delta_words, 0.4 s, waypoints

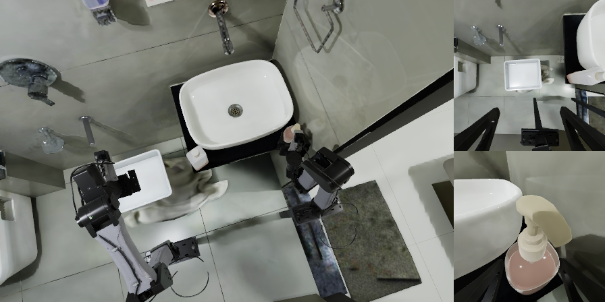R 277 1127 369, 10 26 96, 100 0 -10, 83. L -345 869 135, -16 88 45, 96 2 29, 92. Camera 1193, 0 97 26, 100 0 0

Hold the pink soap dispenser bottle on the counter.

R left 1 down 5 away 2 tipaway 1 ccw 1 close 1
